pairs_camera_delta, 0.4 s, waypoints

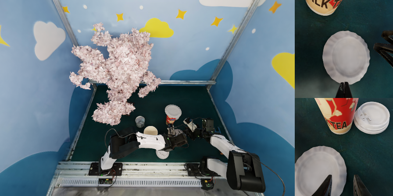R 282 237 886, -51 6 86, 71 -52 46, 31. L 197 291 845, 39 13 91, 90 -23 -36, 0. Camera 888, 1 -64 -77

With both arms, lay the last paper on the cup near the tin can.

R: position x=-2 y=+16 z=+25 rotation rx=-0.1 ry=+0.0 rz=+0.0 grip=-1 | L: position x=+6 y=+10 z=+25 rotation rx=+0.1 ry=+0.0 rz=-0.1
